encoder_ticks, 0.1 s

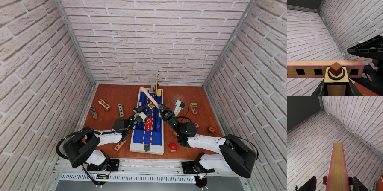R joints 42 76 25 82 -3 58, 248 -37 351, 56 65 51, 69 -3 -72, 53. L joints -44 82 27 85 12 27, 250 16 340, 46 -74 49, -56 -67 -48, 31. Camera -118 50 890, 63 1 -78, 2 -100 1
2527,2912,2331,2978,2014,2705,53,1543,2977,2358,3018,2185,2355,31

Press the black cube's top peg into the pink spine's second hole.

2529,2919,2337,2962,2003,2703,54,1542,2978,2359,3021,2187,2357,0
